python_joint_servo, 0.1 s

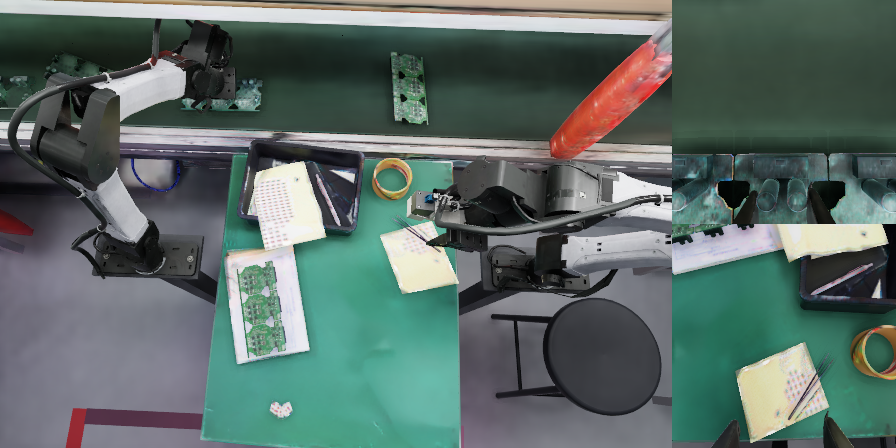R joints 81 59 59 -57 -4 -6, 30 -149 202, 2 56 -83, 100 -3 0, 47. L joints -21 103 61 -21 -10 -17, 397 293 47, 50 0 -87, -2 -100 -1, 26. Camera -198 13 962, 29 1 -96, 4 -100 0
right.servo_j([1.413, 1.032, 1.036, -0.990, -0.063, -0.100])
right.gripper.move(0.047)
left.servo_j([-0.365, 1.790, 1.072, -0.371, -0.175, -0.296])
left.gripper.move(0.026)

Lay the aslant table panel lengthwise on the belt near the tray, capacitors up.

left.servo_j([-0.360, 1.802, 1.060, -0.328, -0.159, -0.283])
left.gripper.move(0.015)
